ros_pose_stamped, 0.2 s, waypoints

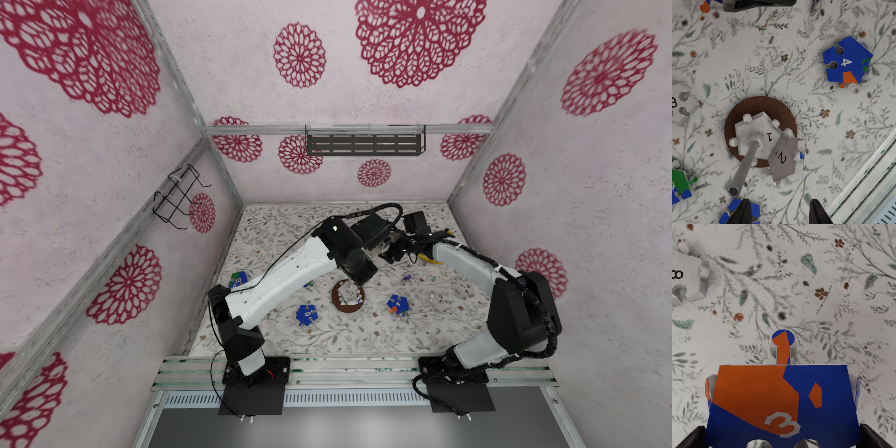R 384 -135 124, 42 43 -79, 75 -66 4, 80. L 216 -14 249, 18 -26 -95, -79 -61 2, 33. Camera -56 59 799, 64 0 -77, 0 -100 0
right_pose: {position: {x: 0.3838, y: -0.1348, z: 0.1235}, orientation: {x: -0.860, y: -0.398, z: -0.299, w: 0.114}}
right_gripper: {position: 0.0801}
left_pose: {position: {x: 0.2160, y: -0.0144, z: 0.2492}, orientation: {x: 0.886, y: -0.434, z: 0.142, w: 0.080}}
left_gripper: {position: 0.0327}

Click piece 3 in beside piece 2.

right_pose: {position: {x: 0.3777, y: -0.1151, z: 0.1735}, orientation: {x: -0.829, y: -0.359, z: -0.401, w: 0.149}}
right_gripper: {position: 0.0389}
left_pose: {position: {x: 0.2393, y: -0.0364, z: 0.2715}, orientation: {x: 0.894, y: -0.383, z: 0.154, w: 0.173}}
left_gripper: {position: 0.0315}
